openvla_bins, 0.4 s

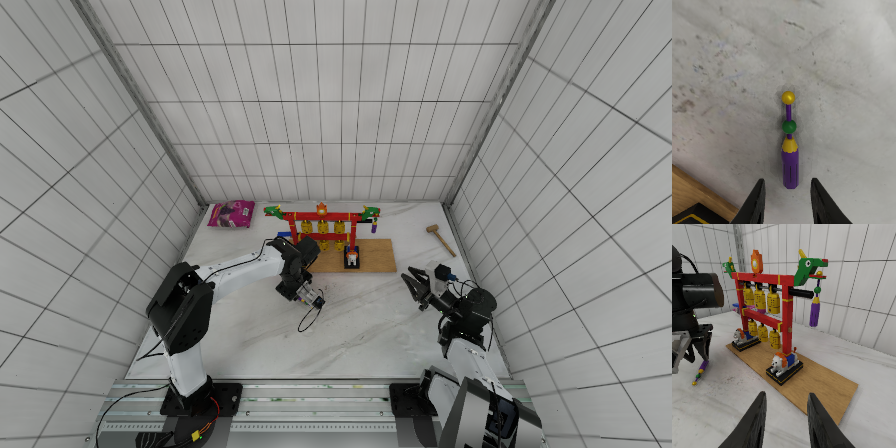R 208 142 674, -67 -54 51, 74 -51 43, 30. L -126 231 787, 2 63 77, -61 62 -49, 35. Camera 794, -1 -64 -77

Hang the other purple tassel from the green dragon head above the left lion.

128 128 128 128 128 128 83 129 133 134 128 128 128 98
